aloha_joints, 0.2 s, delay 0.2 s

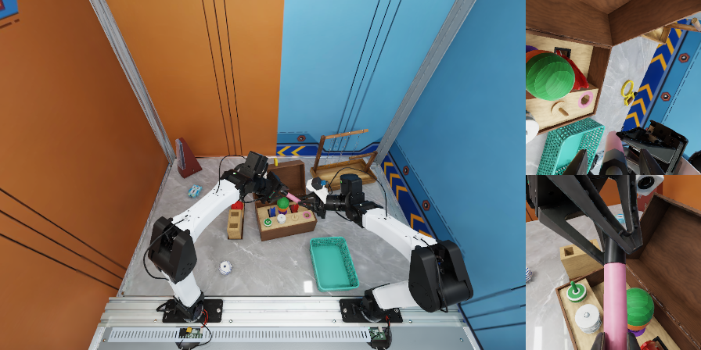R joints 15 82 51 -2 -52 -26, 325 -82 196, 29 89 -34, 95 -32 -3, 16. L joints -33 99 89 -37 27 -72, 348 -12 224, 26 -71 -65, 37 -55 75, 39. Camera -127 59 879, 65 1 -76, 0 -100 -1
[-0.582, 1.724, 1.553, -0.651, 0.478, -1.261, 0.41, 0.253, 1.433, 0.889, -0.036, -0.916, -0.462, 0.17]

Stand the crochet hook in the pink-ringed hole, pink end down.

[-0.584, 1.724, 1.553, -0.650, 0.479, -1.262, 0.00, 0.253, 1.433, 0.889, -0.037, -0.915, -0.462, 0.00]
